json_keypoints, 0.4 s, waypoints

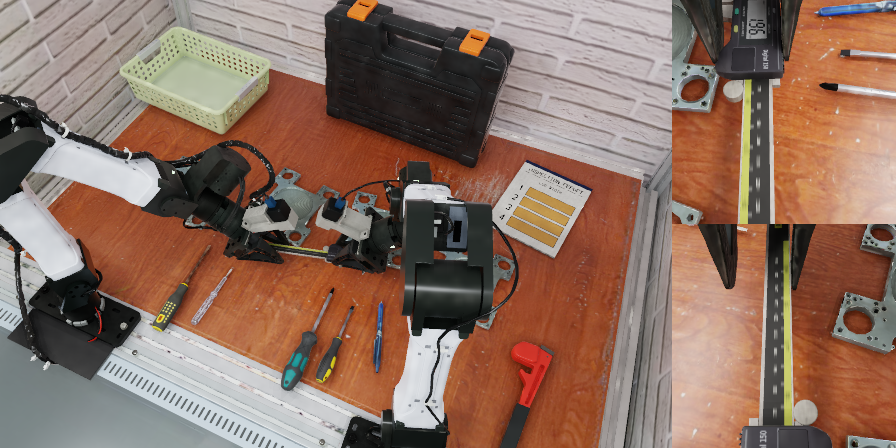R 266 -73 63, -18 71 -68, 97 25 0, 37. L 227 28 58, 16 -74 -65, -98 -22 0, 36. Camera -236 -295 882, 55 25 -80, 42 -91 0
{"right": {"points": [287.7, -158.1, 143.9, 238.3, -79.7, 62.5, 293.3, -65.6, 62.5]}, "left": {"points": [207.7, 117.0, 136.7, 200.0, 22.3, 58.3, 254.3, 34.3, 58.2]}}

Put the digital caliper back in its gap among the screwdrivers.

{"right": {"points": [287.4, -158.0, 143.5, 245.7, -76.7, 63.0, 285.1, -66.5, 63.2]}, "left": {"points": [214.2, 111.6, 138.1, 209.8, 15.8, 60.8, 263.7, 29.5, 60.7]}}
